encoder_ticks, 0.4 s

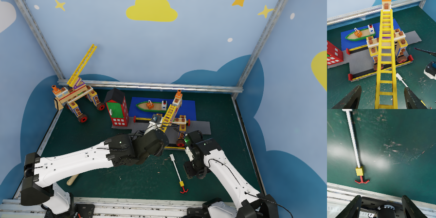R joints 23 69 51 -73 0 3, 161 -238 100, -1 -1 -100, 33 -94 1, 58. L joints -69 96 93 -49 -35 -36, 246 -55 260, 72 -26 -64, -34 -94 0, 63. Camera -115 -76 901, 62 -1 -78, 3 -100 3
2314,2832,2627,1222,2046,2084,58,1260,3136,3111,1487,1648,1639,63

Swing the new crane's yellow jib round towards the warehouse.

2314,2832,2627,1222,2046,2084,58,1259,3148,3129,1432,1691,1615,64
